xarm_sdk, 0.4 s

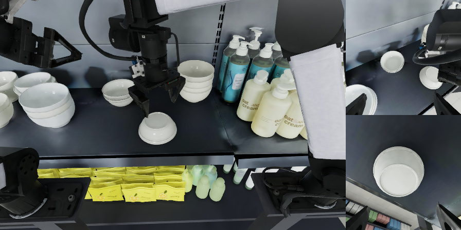R 209 35 100, 0 -4 -100, 64 -77 3, 91. L 192 233 259, 73 -43 -53, -51 -86 0, 91. Camera -168 11 393, 75 -3 -66, -3 -100 0
right.set_servo_cartesian([209.4, 34.6, 99.5, 178.2, 1.8, 39.7])
right.set_gripper_position(842)
left.set_servo_cartesian([192.4, 233.0, 258.7, 179.9, -57.8, -30.5])
left.set_gripper_position(843)

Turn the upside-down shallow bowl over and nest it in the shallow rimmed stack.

right.set_servo_cartesian([210.5, 48.1, 83.5, 179.3, 0.7, 29.9])
right.set_gripper_position(849)
left.set_servo_cartesian([192.4, 232.9, 258.8, 179.9, -57.8, -30.5])
left.set_gripper_position(849)
